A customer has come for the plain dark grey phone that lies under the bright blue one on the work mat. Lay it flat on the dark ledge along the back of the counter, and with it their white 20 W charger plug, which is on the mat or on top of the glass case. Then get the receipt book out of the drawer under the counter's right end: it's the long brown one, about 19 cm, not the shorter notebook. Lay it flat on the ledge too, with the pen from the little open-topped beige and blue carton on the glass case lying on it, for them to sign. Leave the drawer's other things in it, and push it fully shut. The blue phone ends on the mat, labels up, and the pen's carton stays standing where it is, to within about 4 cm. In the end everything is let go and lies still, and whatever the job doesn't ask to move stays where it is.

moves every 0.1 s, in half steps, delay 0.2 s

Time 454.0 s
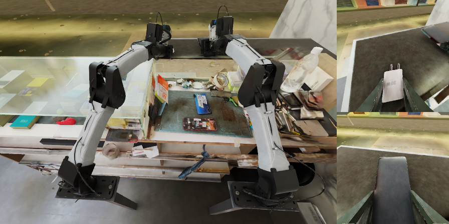C550 R555588447488547587599500513072 L501592439538545581590501456037

R489500509 L473510515
R489500507 L473510515
R489500507 L473508515
R489500507 L473506515
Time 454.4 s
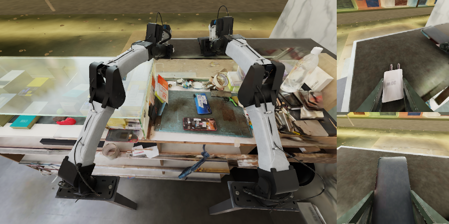C550 R554588447488546588599500513072 L501591440539544581590501457037

R489500507 L473508515
R489500507 L473508515
R489502507 L473508515
R489500507 L473508515
R489500507 L473508515
R489500507 L473508515
R489500507 L477508512
R489500507 L487504507
R489500507 L498504502
